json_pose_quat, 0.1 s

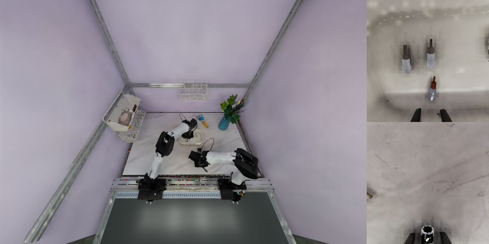R 152 -74 14, 20 -3 -98, 4 -100 4, 23. L 380 30 57, 12 1 -99, -8 -100 -3, 18. Camera -127 70 919, 63 0 -77, 0 -100 0
{"right": {"position": [0.152, -0.074, 0.014], "rotation": [0.018, 0.995, 0.023, 0.098], "gripper": 0.023}, "left": {"position": [0.380, 0.030, 0.057], "rotation": [0.010, -0.997, 0.043, -0.062], "gripper": 0.018}}

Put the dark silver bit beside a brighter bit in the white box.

{"right": {"position": [0.155, -0.073, 0.012], "rotation": [0.010, 0.995, 0.024, 0.097], "gripper": 0.024}, "left": {"position": [0.377, 0.024, 0.097], "rotation": [-0.004, -0.996, 0.046, -0.071]}}
